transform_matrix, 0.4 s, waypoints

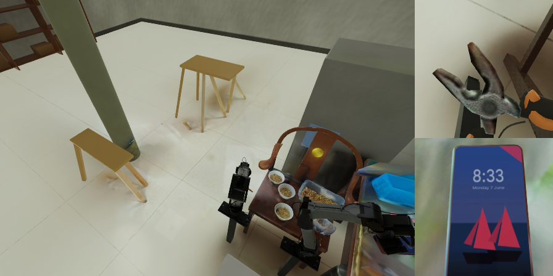R 90 -455 374, 40 -58 -71, -85 -53 -4, 91. L 165 255 39, 8 1 -100, 42 -91 3, 10. Camera -623 10 1265, 61 41 -67, 55 -83 0
right matrix: 0.353 -0.847 0.397 0.090 -0.615 -0.530 -0.585 -0.455 0.705 -0.037 -0.708 0.374; gripper: 0.091
left matrix: 0.904 0.419 0.081 0.165 0.420 -0.907 0.005 0.255 0.075 0.029 -0.997 0.039; gripper: 0.010

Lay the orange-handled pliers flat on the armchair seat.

right matrix: 0.351 -0.848 0.396 0.090 -0.615 -0.528 -0.586 -0.455 0.706 -0.038 -0.707 0.374; gripper: 0.092
left matrix: 0.957 0.266 0.114 0.150 0.269 -0.963 -0.017 0.165 0.105 0.048 -0.993 0.071; gripper: 0.000
